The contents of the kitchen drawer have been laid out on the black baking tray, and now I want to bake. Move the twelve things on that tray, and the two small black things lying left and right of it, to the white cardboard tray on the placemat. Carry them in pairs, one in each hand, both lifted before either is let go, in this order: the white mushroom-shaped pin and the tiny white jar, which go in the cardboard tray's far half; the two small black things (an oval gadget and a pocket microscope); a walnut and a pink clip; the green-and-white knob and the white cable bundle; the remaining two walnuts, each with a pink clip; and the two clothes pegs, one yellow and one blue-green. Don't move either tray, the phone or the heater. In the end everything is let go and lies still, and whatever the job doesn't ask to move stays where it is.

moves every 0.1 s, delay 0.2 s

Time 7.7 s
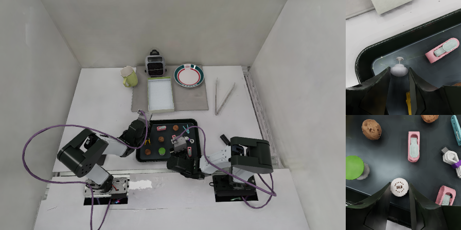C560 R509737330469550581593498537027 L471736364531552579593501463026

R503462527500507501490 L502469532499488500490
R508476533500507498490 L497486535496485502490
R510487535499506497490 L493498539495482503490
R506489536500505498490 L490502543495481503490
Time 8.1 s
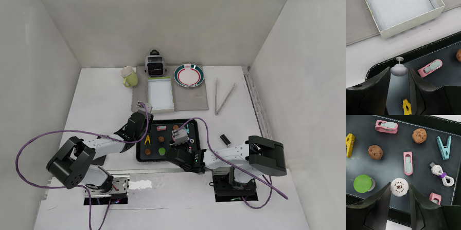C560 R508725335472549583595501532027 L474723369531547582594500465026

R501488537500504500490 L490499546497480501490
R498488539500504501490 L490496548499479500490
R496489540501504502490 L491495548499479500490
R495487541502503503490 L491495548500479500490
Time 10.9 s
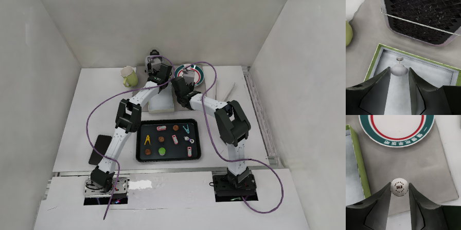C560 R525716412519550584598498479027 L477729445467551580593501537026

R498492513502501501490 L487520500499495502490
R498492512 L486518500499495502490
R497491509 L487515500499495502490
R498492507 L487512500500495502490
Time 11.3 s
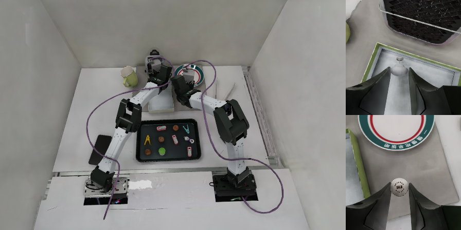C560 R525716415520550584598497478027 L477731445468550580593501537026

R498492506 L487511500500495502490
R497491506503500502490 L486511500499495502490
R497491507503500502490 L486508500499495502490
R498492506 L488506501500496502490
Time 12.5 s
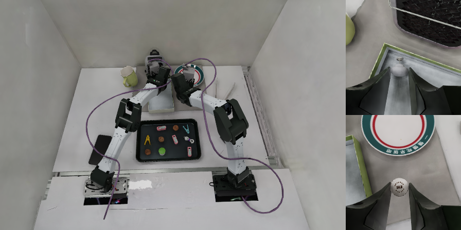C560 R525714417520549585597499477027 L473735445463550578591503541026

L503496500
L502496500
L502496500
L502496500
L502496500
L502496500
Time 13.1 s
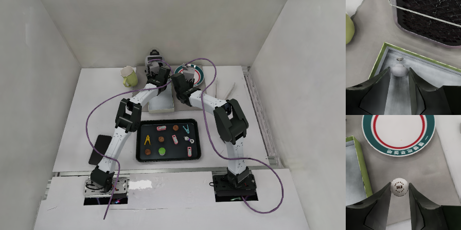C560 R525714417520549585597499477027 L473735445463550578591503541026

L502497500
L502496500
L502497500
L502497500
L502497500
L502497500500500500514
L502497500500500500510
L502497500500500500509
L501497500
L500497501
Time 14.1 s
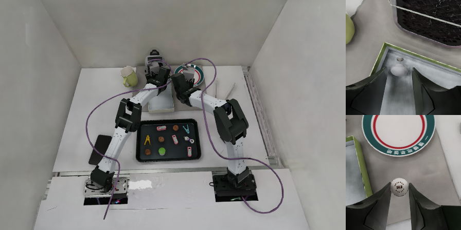C560 R525714417520549585597499477027 L473735445463550578591503541037

L500497501
R502501503 L500482501
R504502506 L501470500
R504503509 L500461495499502500500
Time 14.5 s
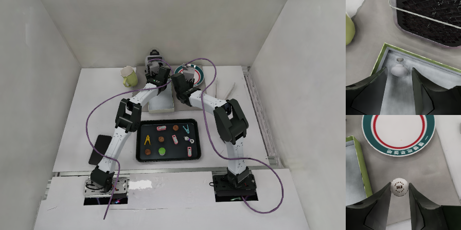C560 R525714417520549585597499477027 L473734445463550579591503541036

R505502513 L500457490499504500500
R503498515 L500459481498508501500
R501496516 L502456475498511501500
R496496517 L498459472499514501500
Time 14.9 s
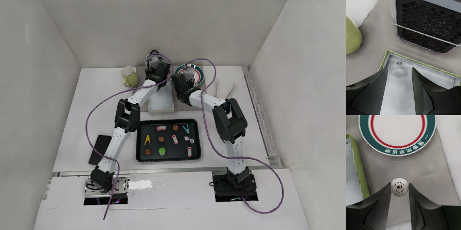C560 R525716418520550584597498478027 L473724445464549579591501540036

R492498518 L495460475501516500500
R481500519 L484475478501517500500
R471502518 L476486482502518499500
R463503514 L465498488502517499500
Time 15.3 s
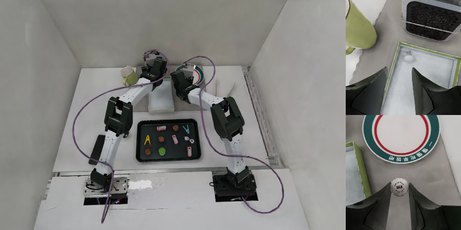C560 R523716423520549585598499478027 L471712435472552581595503531036

R459504508 L457503493502517499500
R456504502 L458503494504517499500
R458503500498503498490 L463503491504519499500
R462506500498504498490 L475505483505520499500
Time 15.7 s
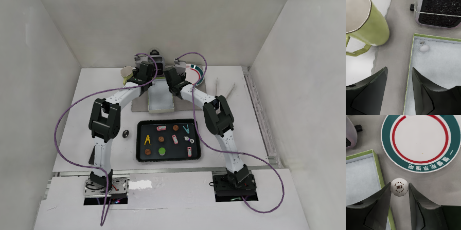C560 R512717430517548586598501480027 L460711428483554582598503519036

R467510500498505497490 L484505479505520499500
R483511497498505497490 L495502485506516499500
R493520494497505496490 L506502488506515499500
R502526492497505496490 L512501491506513499500
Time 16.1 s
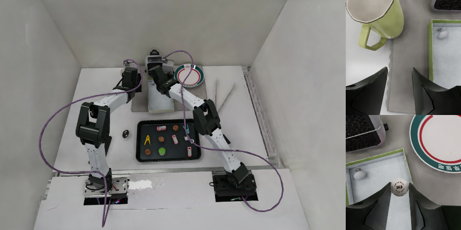C560 R496718433515548587598502482027 L449715421494555583600502506036

R502523497499505497490 L513505487504512500500
R501521498501505498490 L511504490503509500500
R500516498502504499490 L510501494504507500500
R500509499503504500490 L508499497504506500500
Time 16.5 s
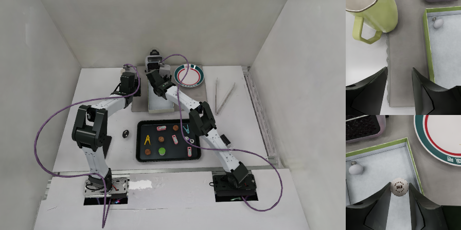C560 R495727432518551584598498481027 L451717417502554584600501497036

R500506499503504501490 L507500497503505500500
R501508498503504500490 L506501497503505500500
R502511498502504500490 L505501497503505500500
R503514497501503499490 L505501497503505500500
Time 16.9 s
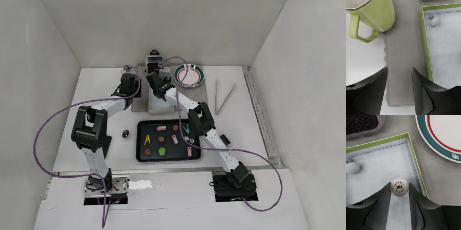C560 R494730432518551584598498480027 L452717416504553585600501495036

R502513497501503499490 L505501496502505500500
R502510497502503499490 L505500497502505500500
R502508497501503499490 L505500497502504500500
R503506497501503499490 L504501497502504501500
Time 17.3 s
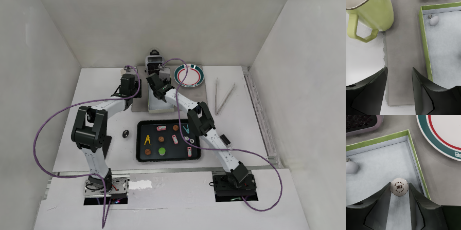C560 R494732433518550585598499480027 L452717416505553585600500494036

R502503497501503499490 L504501497502504501500
R502503497501503499490 L503501498502503500500
R502503497501503499490 L503499500
R502503497501503499490 L502498501
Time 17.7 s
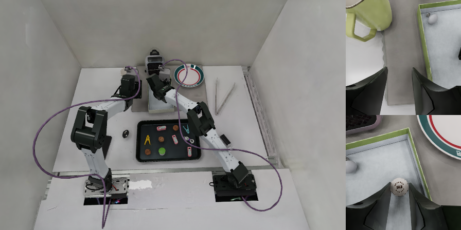C560 R494733432518550585598499480027 L452717415506553585600501493036

R502503497 L501498501
R502503498
R502502500
L499502499
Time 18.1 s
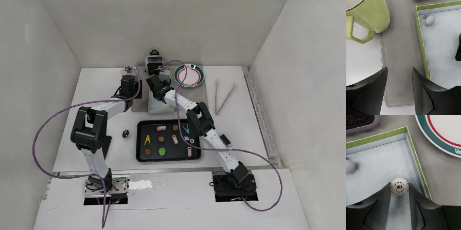C560 R494734432520549585598498478027 L453717415508551586600501491036

L499502499
hold
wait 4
R500498501500500501516 L500501500499500500538
R500498501500500501516 L500501500499500500538
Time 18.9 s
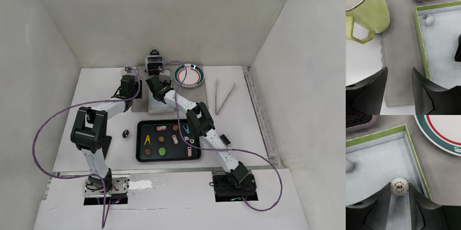C560 R495734432521549584597498477027 L453717415508551586600501491036

R500499501500500500515 L500501500499500500528
hold
hold
R499498500
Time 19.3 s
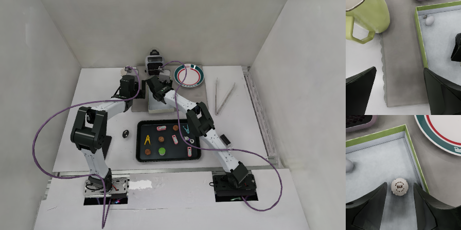C560 R495734432521549584597498477042 L453717415508551586600501491074

R499497501
R499481501 L499501495500504500500
R500467501 L498502489500508500500
R501457495500498500500 L497503484500511500500
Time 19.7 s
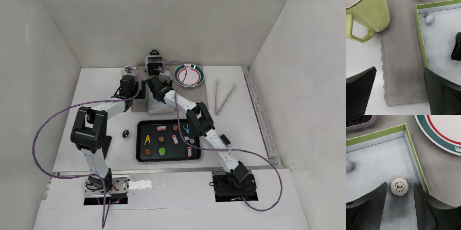C560 R495735432521549584597498477042 L453717415508551585600501491074

R502455488499497500500 L494502481501513500500
R505456478497495499500 L492499484503513500500
R504446473497492500500 L492498485504513500500
R504440468499490501500 L494498486504514500500
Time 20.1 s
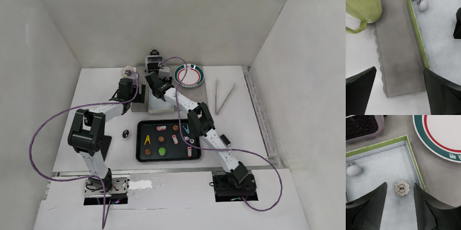C560 R495728432521549585597498477042 L454720409516554582598499481074

R504440465500488502500 L496499485504514500500
R510455463500487503500 L495499485504515500500
R514468464500486503500 L495500484504515500500
R519481466500486503500 L495500484504515500500
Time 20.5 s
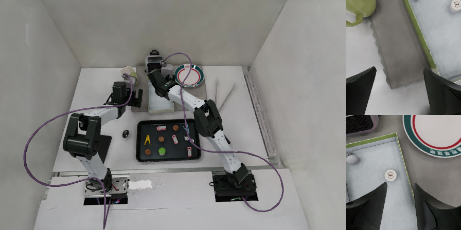C560 R499716423518552584598495482042 L452720403526554580595499469074

R522485469501486504500 L496500484503515500500
R522486472502486505500 L496500483503515500500
R524485474503487505500 L496501483503516500500
R526483476503487506500 L496504480502516500500
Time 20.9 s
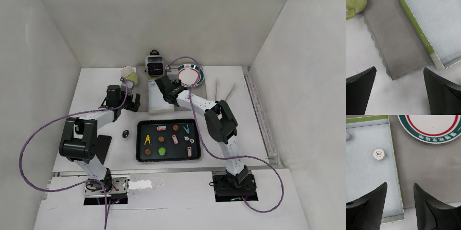C560 R505715412511555583599494491042 L450721398535554577591498459074

R526484475503487505500 L496506479501516500500
R525486473503486505500 L497507477501516500500
R525488473503486504500 L497508476500516500500
R524490472502486504500 L496509475500516500500
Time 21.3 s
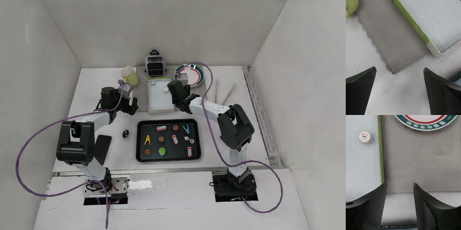C560 R517715401502557582600495501042 L449720394546551572584499446074

R525491472502486504500 L496509475499516500500
R525493471502485504500 L497510473499516500500
R526494470502485503500 L497511472498516500500
R525495470501485503500 L498511471498516499500
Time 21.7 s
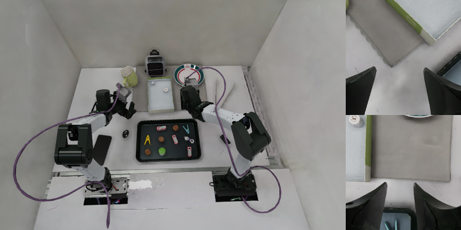C560 R528715392494557582600497509042 L447721388555551566577500436074

R524496469501485502500 L498511471498516499500
R524498468501485502500 L498512471497516499500
R524500467501484502500 L498512470497516499500
R525501467501484502500 L498511469497517499500
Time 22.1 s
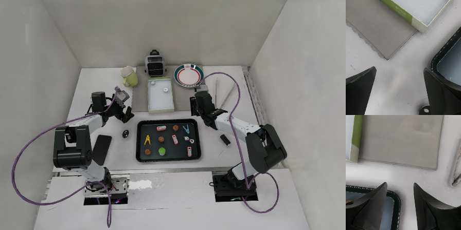C560 R538715384487558580598498517042 L446722383563551559568501427074

R524502467501484501500 L498510469497517498500
R524504465500483501500 L499508470498517498500
R523507463499483500500 L499506471498517497500
R523510461497482500500 L499504473499517497500
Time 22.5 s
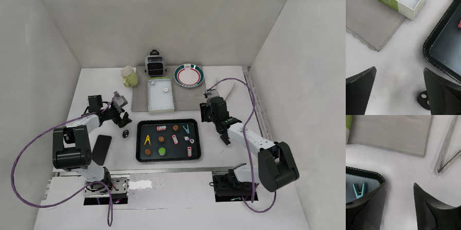C560 R549715375481557580597499524042 L444724376569553550558501419074

R523512459496482500500 L499503475499516497500
R522513458496481500500 L499504475498516496500
R520515456496481500500 L500506473497516496500
R518517456496480500500 L500507472496516495500
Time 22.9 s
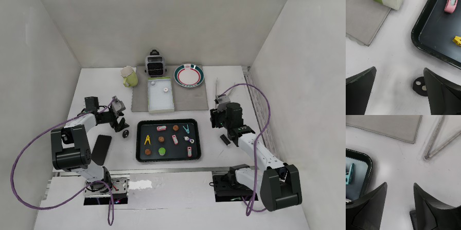C560 R561714367475557578595498531042 L442725370574553540546503411074

R516519455495479500500 L500507471496516495500
R505517465496481501500 L502504477496512494500
R500519467496481502500 L503503478496511494500
R497520469497481503500 L503502479496509494500
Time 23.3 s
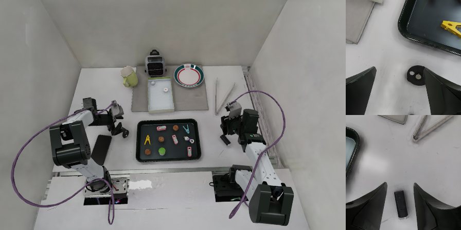C560 R573716358472559576593496537042 L441727364579554529533503406074

R499520470498482503500 L502501481496508494500
R496515476499486503500 L502501484496506493500
R489516480499485504500 L502500486496505493500
R486517483499486505500 L503500487496504493500
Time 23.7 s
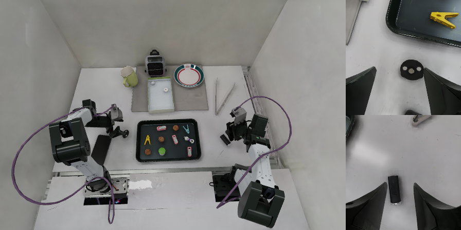C560 R578719353468562572590496543042 L440727361580555523525504403074

R488518484499488505500 L503499488495503493500
R489517486499490505500 L503499489495503493500
R489514487500490505500 L502499490495502493500
R489513489500490505500 L502499490495502493500
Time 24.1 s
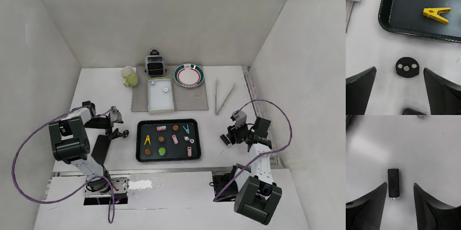C560 R579723349463563568587496550042 L440728358582555518519504402074

R489514488500491506500 L502500490494501493500
R488513488500491506500 L503499490494501494500
R486510489501492506500 L503499492494500494500
R485506491501493506500 L502499493494500494500
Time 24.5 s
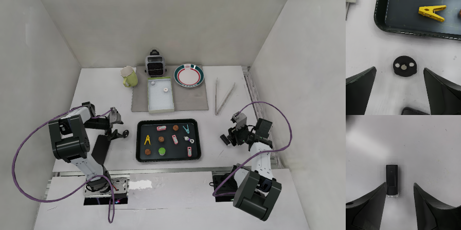C560 R581726348462564567585496553042 L440728357583554515516504401074

R484505491501494506500 L502499494494499494500
R485504492501494506500 L502499494494499494500
R485504492501494506500 L502499493494498494500
R487502494501495506500 L502499494495498494500
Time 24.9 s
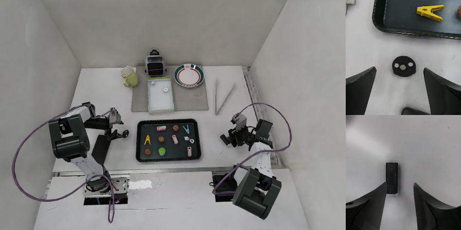C560 R581727348461564566584496554042 L440728357583554514514504401074

R490499496501497505500 L503498497497499496500
R494498498501498503500 L503498499498499497500
R496498499 L502498500
hold
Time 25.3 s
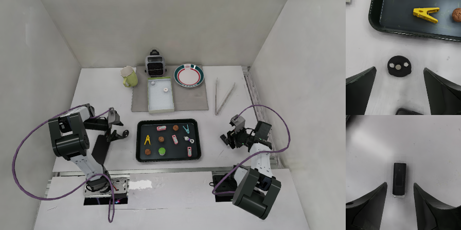C560 R578728346455562564582499558042 L440728355585551513516499401074

hold
hold
hold
R500509501500500500511 L502509501
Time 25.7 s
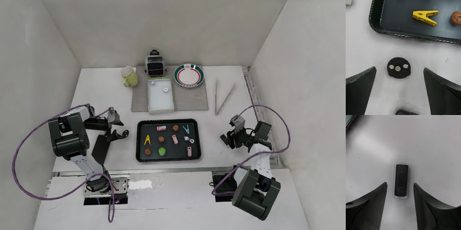C560 R577728346454561564581500558042 L440728355586550513516498401074

R499516502500500500511 L503515502
R499519504500500500508 L504520502
R501512507 L504518500
R503506511503500498500 L505517498500501500500
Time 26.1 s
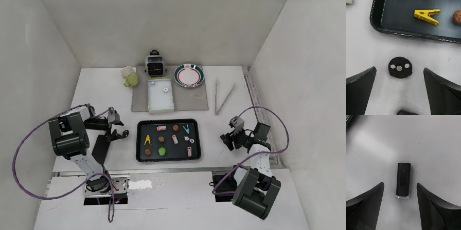C560 R576731344453562563581502558053 L440729356585550514516499401074

R503505511504500498500 L505515497
R501507509503500498500 L505516497
R501509507 L506516496
R501507508 L505515496
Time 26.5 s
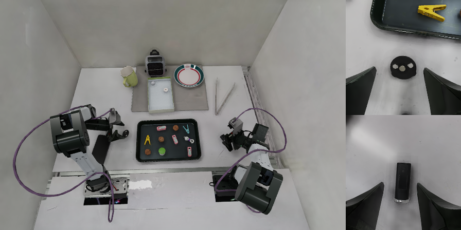C560 R576735345453562563581502559053 L440732357585550514516500401074

R502507509 L506515496
R502506508 L505513496
R503503508 L505511496
R504501507 L504508495
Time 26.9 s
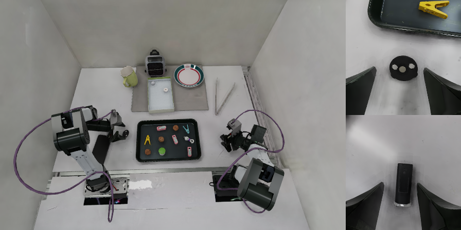C560 R575737346452561563580502559053 L441735357585550514516500401074

R504499507 L504506495
R504500505 L504506494
R503500504 L504506494
R504501504 L504505494
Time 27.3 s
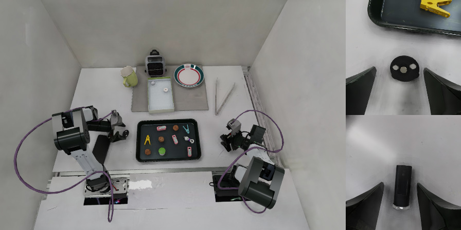C560 R575738346452561564580501559053 L441736357585550514516500401074

R503501503 L502503497
R503501502
R502500501
hold
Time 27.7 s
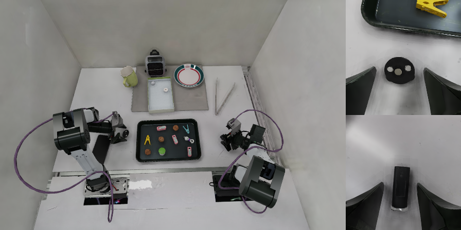C560 R576738347453561564581500559053 L442738356585550513516499401074

hold
hold
hold
R500499500500500500460 L500499500500501500460
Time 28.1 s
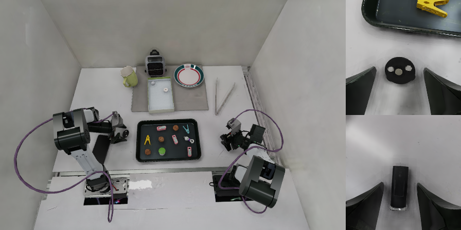C560 R576738347454561564581499558053 L442738356585550513516499401074

R500499500500500500460 L500499500499501500460
R500499500500500500460 L500500500500501500466
R500499500500500500476 L500499500500500500484
R500499500500500500476 L500499501500500501484
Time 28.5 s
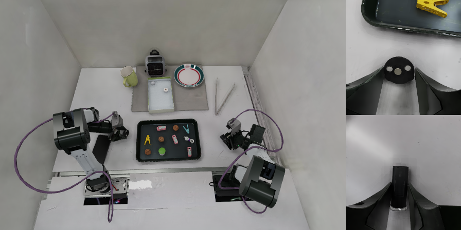C560 R576738347454561564581499558025 L442738356586550513516499401046

R500499500500500500476 L500499501500500501484
R500484500 L500484501
R499470500 L500470501
R494459505500501500490 L502457507
R488456510500503501490 L504449513502498501490
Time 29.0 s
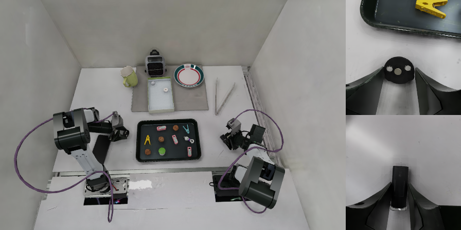C560 R576738347454562564581500558025 L442738355586550512516498401046

R476470510496505502490 L511457520501497500490
R470483512494509503490 L516467523499495499490
R469491517495512502490 L520479529498494498490
R472492525498515501490 L520484536500493498490
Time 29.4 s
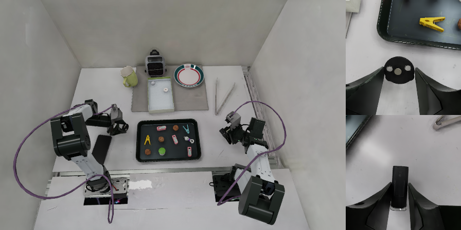C560 R571725350454560565580497560025 L444726360585551513515500401046

R476489534501517500490 L520486544502492498490
R476488539503518500490 L519487548504492498490
R475485542505518500490 L520489550504492498490
R473482544508517500490 L519491551504492498490
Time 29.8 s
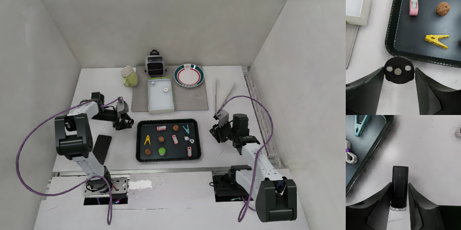C560 R558726352456566561582502557025 L451723366585551514519495402046

R472481544508517501490 L519492551504492498490
R471481544508517501490 L518491552505492499490
R469481544508516502490 L518491552505491500490
R468481543509516502490 L518490553506491500490
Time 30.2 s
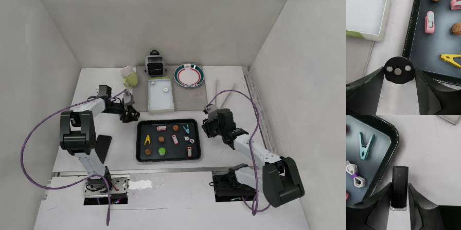C560 R549726358462568563586502550025 L457722375586549517522494403046

R467482542509515502490 L517491554506491501490
R466483541508515502490 L517491555506491501490
R466483541508515502490 L516491555506490501490
R466483540507515502490 L517491554507490501490
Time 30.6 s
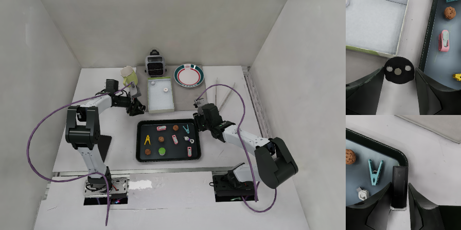C560 R538725366469568567591500542025 L465721386586547520526492404046

R466485538507514502490 L517490553507490501490
R466486537506514502490 L517489554507490501490
R467489534505514501490 L517488555507490501490
R468491532504513501490 L517487555508490501490
